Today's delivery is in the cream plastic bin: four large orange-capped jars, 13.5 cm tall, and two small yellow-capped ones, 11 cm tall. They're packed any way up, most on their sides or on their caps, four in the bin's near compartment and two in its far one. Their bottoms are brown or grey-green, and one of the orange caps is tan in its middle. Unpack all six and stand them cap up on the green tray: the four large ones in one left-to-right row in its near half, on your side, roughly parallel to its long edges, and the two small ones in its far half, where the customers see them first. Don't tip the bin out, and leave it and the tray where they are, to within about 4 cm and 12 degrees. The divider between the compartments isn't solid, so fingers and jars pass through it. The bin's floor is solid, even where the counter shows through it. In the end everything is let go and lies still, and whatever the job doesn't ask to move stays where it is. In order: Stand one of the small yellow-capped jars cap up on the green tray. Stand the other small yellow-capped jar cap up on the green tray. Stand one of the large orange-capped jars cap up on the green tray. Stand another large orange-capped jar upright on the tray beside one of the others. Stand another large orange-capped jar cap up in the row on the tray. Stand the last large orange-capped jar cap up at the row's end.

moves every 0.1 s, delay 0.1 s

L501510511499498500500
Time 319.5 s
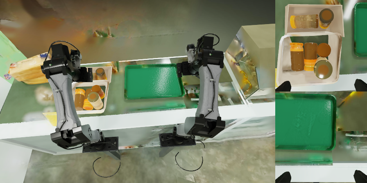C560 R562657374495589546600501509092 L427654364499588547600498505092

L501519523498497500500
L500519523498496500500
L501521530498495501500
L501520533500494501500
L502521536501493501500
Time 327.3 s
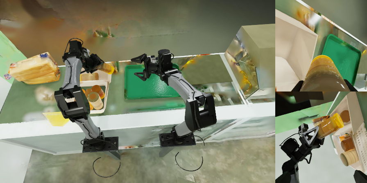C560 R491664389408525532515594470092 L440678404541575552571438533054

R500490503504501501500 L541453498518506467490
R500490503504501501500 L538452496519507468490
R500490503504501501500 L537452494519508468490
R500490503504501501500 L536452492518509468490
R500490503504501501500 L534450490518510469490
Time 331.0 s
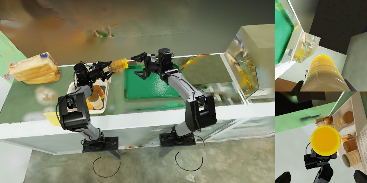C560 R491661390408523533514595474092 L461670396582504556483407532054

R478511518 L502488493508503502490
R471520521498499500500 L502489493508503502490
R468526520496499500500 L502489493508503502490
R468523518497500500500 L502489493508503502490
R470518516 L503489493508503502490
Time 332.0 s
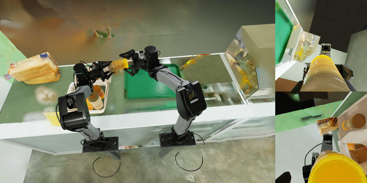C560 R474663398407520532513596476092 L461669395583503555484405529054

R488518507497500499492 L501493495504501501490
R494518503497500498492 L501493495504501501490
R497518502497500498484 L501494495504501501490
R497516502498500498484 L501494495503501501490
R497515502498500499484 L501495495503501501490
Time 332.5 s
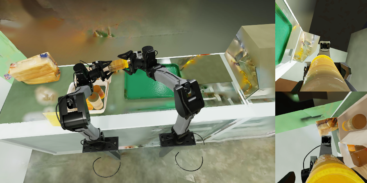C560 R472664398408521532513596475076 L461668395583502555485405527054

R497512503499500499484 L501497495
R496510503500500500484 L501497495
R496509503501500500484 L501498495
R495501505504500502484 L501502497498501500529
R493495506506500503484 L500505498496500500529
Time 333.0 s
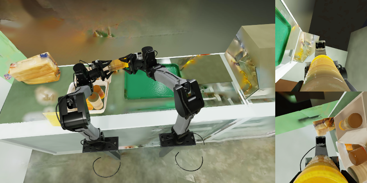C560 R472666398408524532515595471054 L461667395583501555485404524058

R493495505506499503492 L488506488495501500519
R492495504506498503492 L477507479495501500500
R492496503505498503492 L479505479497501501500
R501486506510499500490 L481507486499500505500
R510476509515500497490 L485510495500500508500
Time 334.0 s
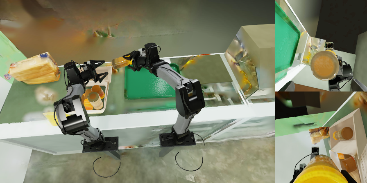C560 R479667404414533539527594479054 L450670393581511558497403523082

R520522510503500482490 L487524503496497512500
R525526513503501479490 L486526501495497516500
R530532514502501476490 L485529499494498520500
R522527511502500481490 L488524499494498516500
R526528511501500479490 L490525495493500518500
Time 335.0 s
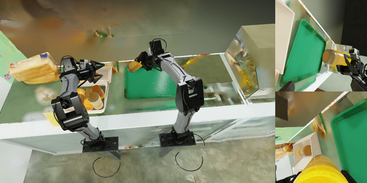C560 R499680411441566546566572480054 L443678395569543558534410525082

R529524512500500479490 L493516485492504518500
R533525512500500477490 L493517482490505520500
R526521511500500481490 L495514484491505517500
R531523512499500479490 L496511481492506519500
R535525513499501476490 L496511478491507521500
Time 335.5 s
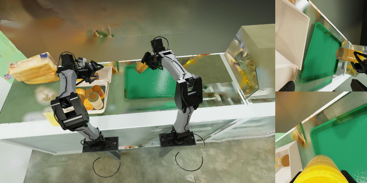C560 R510686415460577549581555479054 L439679392559559555555421527082

R528521511499500481490 L497508480492506517500
R534523511499501478490 L496506478492507519500
R538524512499501476490 L495508474491507521500
R530520511499500480490 L497506477491506517500
R532520513499501478490 L497506474491507519500
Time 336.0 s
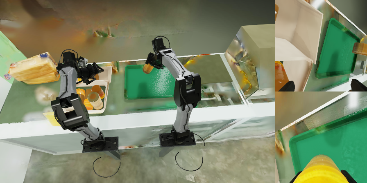C560 R521691419480584551591535478054 L438682388547574547572437527082

R534520514499501476490 L495505472491508522500
R536522515499501475490 L493509466489509525500
R538526514498502475490 L491510462488510527500
R535530510498502478490 L488511460488510528500
R530532508497501480490 L487512459487511528500
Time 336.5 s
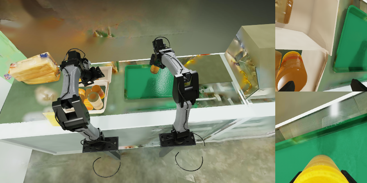C560 R532697423502586552596512476054 L436685382530588536588460525082

R517532506498500487490 L485514458486511528500
R508536504498500492490 L484517457485511528500
R504537502498500494490 L485524465487509524500
R504534502498500495490 L485527474490507520500
R505529498496500495490 L488521481492505514500
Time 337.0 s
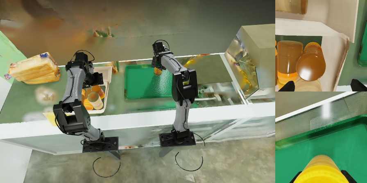C560 R536703424510585551597503476054 L433690374507596525598489516082

R505525494494499496490 L490511488495503510500
R505522494494499496529 L493503492497501506500
R505522494495499496529 L495502493497500504500
R504522494494499496519 L496502492496500503500
R505523492494499496500 L497502492496500503500
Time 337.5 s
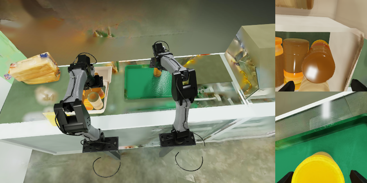C560 R536704424510585551597503475081 L431693373501597523599496514082

R504514487494499495500 L497502491496500503500
R502504482494500495500 L497502491496500503500
R501491477495500495500 L497502491496500503500
R499479471495500495500 L497502491496500503500
R499482473495500496500 L498502491496501503500
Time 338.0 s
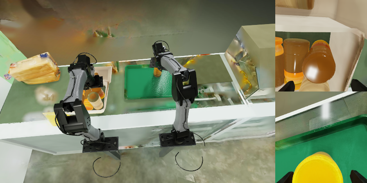C560 R536702424511585552597503476082 L431693373500597523599496514082

R494490469493499503500 L498502492496501503500
R491501467491498508500 L498502492496501503500
R489509466489498509500 L498502492496500503500
R485511469490497513500 L498502491496501502500
R484513473491497515500 L498502491496501502500
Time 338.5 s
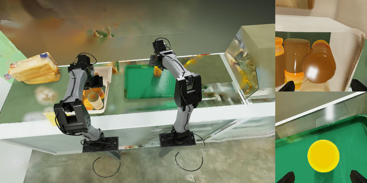C560 R533692418505584555597510477082 L431693373500597523599497514082

R485514476492497515500 L498502492496501502500
R486513478493497513500 L498502492496501502500
R487511482494497512500 L498502492496501502500
R488511485494498511500 L498502492496501502500
R490511487495498509500 L498502492496501502500
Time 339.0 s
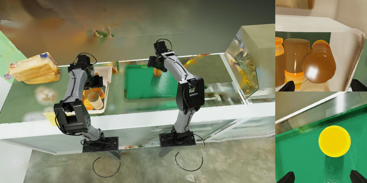C560 R528691414491585552595523480082 L431693373500597523599497514082

R493513488495498506500 L498502492496501502500
R496513489495499504500 L499502492496500502500
R496515491494498502500 L499502493497500501500
R496518491494498501500 L500501495
R496518491494498501500 L501501496
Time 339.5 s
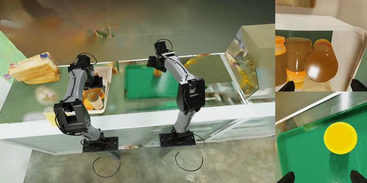C560 R526691413486584552594527480082 L430693372498598522599498514082

R496518491494498501500 L501501496
R497518492494498501500 L501501496
R497518492494498501500 L501501496
R497518492494498501500 L501501496
R497518492494498501500 L501501496
R497518492494498501500 L501501497
R498517492494499500500 L500500498
R499515493495499500500
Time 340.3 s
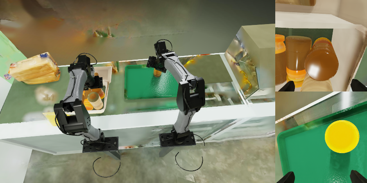C560 R526692412485585551594528481082 L430693372498598521599499514082

R500512495496500500500
R501512496496500499500
R500510497497500499500
R500509497497500499500
R501509497497500499500
R501510497497500499500
R501509497497500499500
R501509497497500499500
R501509497497500499500
R501509497497500499500
R501509497497500499500
R501509497497500499500
R501508498
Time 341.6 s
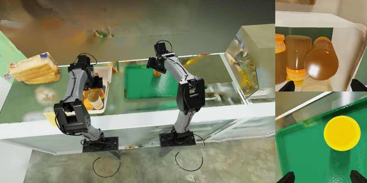C560 R526693411484586549594528481082 L430693371498598520599499514082

R501507498
R501506499
R501505498
R501505499
R500505498
R500505499
R500505499
R501505499
R501504499
R501504499
R501504499
R500504499
R500504499
R496498497500500506500 L499511504500501500500
R492493496502499511500 L499521508500502499500
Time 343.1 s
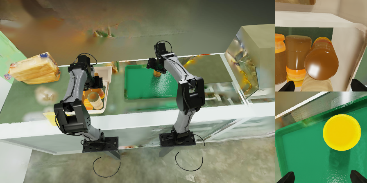C560 R525694411484586548594528481082 L430693371498598520599499514082

R483489491502497519500 L499528508
R478479489504497524500 L499531511500501500500
R473468488505496528500 L499530513
R470462488507496531500 L499529513
R468462488506495532500 L499525513
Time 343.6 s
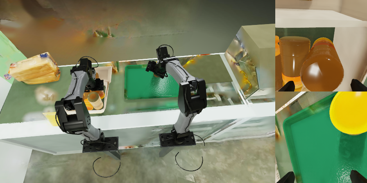C560 R520696405465583543587546481082 L430700372499598519599499513082

R469465486505494532500 L499523512
R469464486505494532500 L499522511
R470463486505493532500 L499522509
R471459485506493532505 L499515508501500500492
R471457485506493532505 L499508507501500500492
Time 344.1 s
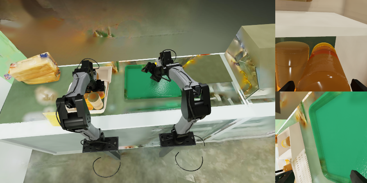C560 R511692398437567539567572482083 L430705374499598520599499512080

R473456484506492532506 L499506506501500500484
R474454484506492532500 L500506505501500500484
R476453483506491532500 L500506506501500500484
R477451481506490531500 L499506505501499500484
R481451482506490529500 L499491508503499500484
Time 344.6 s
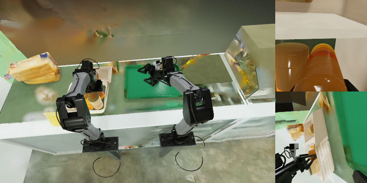C560 R502687391416543533539590482089 L430706374498598520599499512055

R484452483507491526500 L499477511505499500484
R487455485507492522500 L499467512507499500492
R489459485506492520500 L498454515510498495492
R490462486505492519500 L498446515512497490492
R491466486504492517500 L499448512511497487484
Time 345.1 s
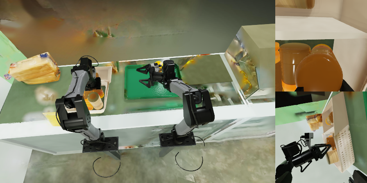C560 R498680386406520527514597480089 L430698376499597524599498513046

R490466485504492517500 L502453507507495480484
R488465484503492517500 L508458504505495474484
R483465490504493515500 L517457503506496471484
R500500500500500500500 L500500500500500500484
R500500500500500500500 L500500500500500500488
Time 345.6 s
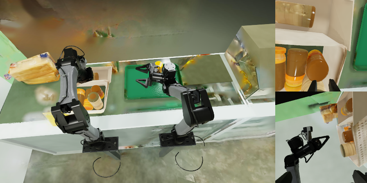C560 R495673382402503521498598479089 L427679379513592536596479518016

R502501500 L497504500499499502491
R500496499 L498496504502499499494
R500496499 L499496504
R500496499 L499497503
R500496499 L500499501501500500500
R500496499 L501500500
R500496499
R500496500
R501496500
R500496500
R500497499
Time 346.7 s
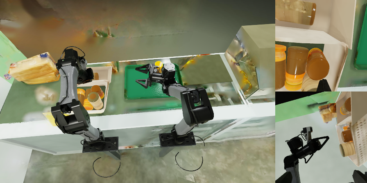C560 R495674382402504521499597478089 L427681378511593534596481519000

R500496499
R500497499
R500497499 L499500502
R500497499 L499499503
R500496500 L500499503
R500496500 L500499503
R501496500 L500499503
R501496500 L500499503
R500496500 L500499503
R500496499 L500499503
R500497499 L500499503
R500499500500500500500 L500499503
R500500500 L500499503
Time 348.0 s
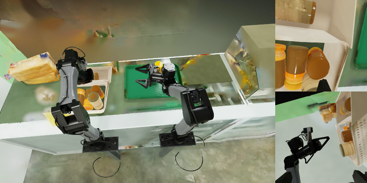C560 R495674382402504521499597477089 L427681377512593534596481519000

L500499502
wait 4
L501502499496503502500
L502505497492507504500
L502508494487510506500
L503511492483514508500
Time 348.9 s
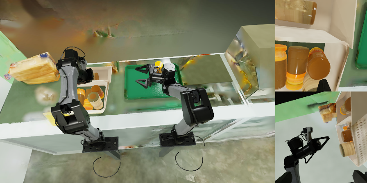C560 R495674382402504521499597477089 L427681377511594533597483517000

L504515489479516509500
L503516485478517510500
L502516483477517510539
L501516482477517511539
L500518485481513509540
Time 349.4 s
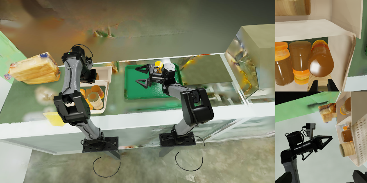C560 R495674382402504521499597477089 L429686377506599513600494502027

L499519487486510506540
L498519489489506504538
L499520490490505503518
L500521491491504502500
L500520494492504502500
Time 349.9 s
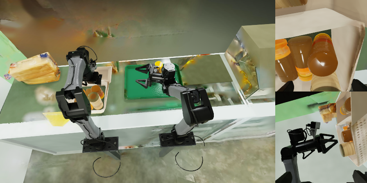C560 R495674382402504521499597477089 L429690374501600504600499494084

L500518496493504502500
L500514497493503502500
L500513497493503501500
L501509497495502500500
L501504498496501499500
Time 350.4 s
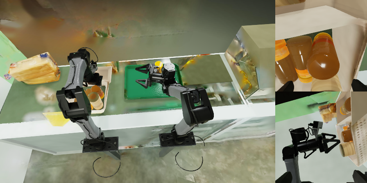C560 R495674382402504521499597477089 L429692374500600502600500493084

L501504498496501499500
L501504497496501500500
L501504497496501500500
L500504497496501500500
L501504497496501500500
L501504497496501500500
L501504497496501500500
L500504497496501500500
L501504497496501500500
L501504497496501500500
L501504497496501500500
L500504497496501500500
L500504497496501500500
R495494498498498499500 L502516497494500500500
R490488497496496498500 L504528497492500500500
R486483497491494496500 L503536497492500500500
R482477496489493494500 L502539498494500500500
R480482495484492492500 L500533499497500500500
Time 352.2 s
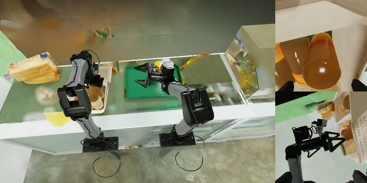C560 R493672382402507519501596472089 L430698374501600497600499492084

R480492495479492490500 L499529501
R480497493477492489500 L499525502
R481500492475493488500 L499523502
R474509493476494489500 L499522501
R469516494477496490500 L499522499
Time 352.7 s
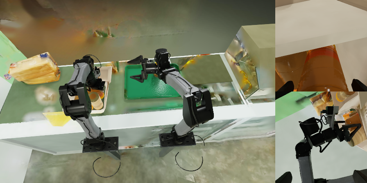C560 R485661381402517507513589457089 L430707374501600498600499492084

R476519496483498492500 L499514499498499501492
R488516501488501493500 L499506499499499501492
R499508505494503496500 L499503499499499501484
R501503506499503497500 L500503498498500500484
R501502506499503498500 L500503498498500500484
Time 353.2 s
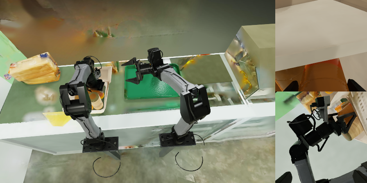C560 R478665378403524500520582446089 L429709374501600499600499492067

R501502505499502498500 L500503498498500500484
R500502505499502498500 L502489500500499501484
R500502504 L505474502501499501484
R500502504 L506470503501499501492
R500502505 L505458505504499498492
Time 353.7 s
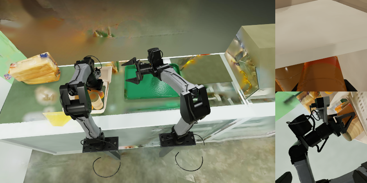C560 R478665379403524500520582446089 L430707375501600499600499491053

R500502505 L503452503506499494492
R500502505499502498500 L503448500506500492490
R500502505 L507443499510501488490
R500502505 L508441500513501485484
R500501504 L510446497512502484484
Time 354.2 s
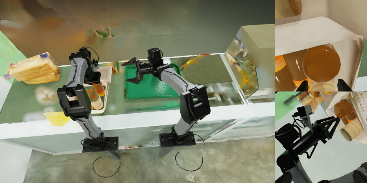C560 R478665379403524500520581446089 L431692379505599509599496491042

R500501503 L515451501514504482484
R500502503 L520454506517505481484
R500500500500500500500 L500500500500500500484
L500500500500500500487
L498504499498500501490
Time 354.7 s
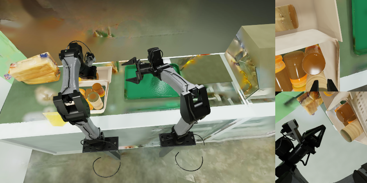C560 R479665379403525501520581445089 L432680381517596522598485489011

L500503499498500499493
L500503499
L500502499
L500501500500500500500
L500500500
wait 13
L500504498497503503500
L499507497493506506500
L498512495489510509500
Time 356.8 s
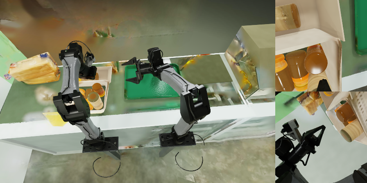C560 R479665379403525501520581445089 L431680381515596522598487488000

L498515494486512511500
L496517491484513513534
L495517488484514514534
L495518489487511511540
L496517491491508508540
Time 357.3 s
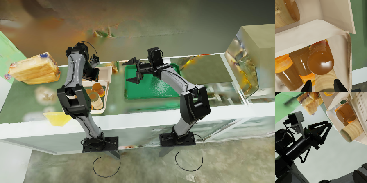C560 R479665379403525501520581445089 L431687380505600506597496476038

L496516493493505505540
L497518493494504504522
L499518496495503503507
L500518498496503502500
L500515500497503502500
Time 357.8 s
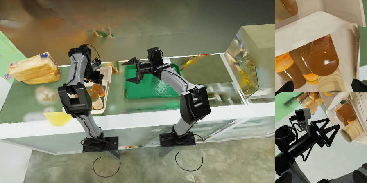C560 R479665379403525501520581445089 L430691378501600500596499472084

L500513499497503502500
L501510499497502502500
L502506500498501500500
L502503500499500499500
L502503500
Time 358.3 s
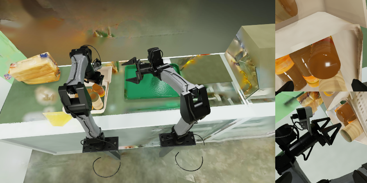C560 R479665379403525501520581445089 L430692379500600500596500472084

L501503500
L501503500
L501503500
L501503500
L501503500
L501503500
L501503500
L501502500
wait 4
L503508499
L505516498
L505526498
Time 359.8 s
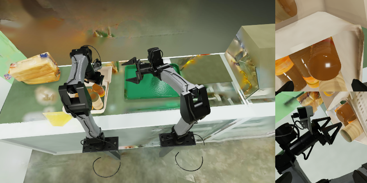C560 R479665379403525501520581445089 L430694379500600499596500471084

L504530499
L502519503
L501517505
L500516505502499500500
L500516502
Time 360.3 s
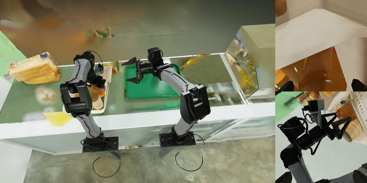C560 R479665379403525501520581445089 L430703378500600498596499471084

L501515501
L501515500
L501513499
L501512500
L501512500
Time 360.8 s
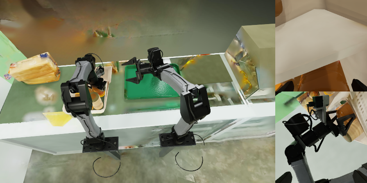C560 R479665379403525501520581445089 L430708378500600498596499471084

L501513499
L501508500500499500492
L501502501501500500492
L501500501502500500484
L501500500501499500484
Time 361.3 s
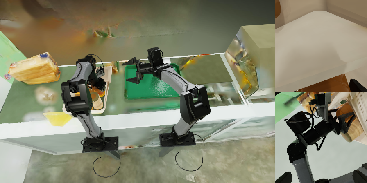C560 R479665379403525501520581445089 L430710379500600499596500471074

L501500500501500500484
L502500499500500500484
L501500498500499500484
L501500499500499500484
L501500499500499500492
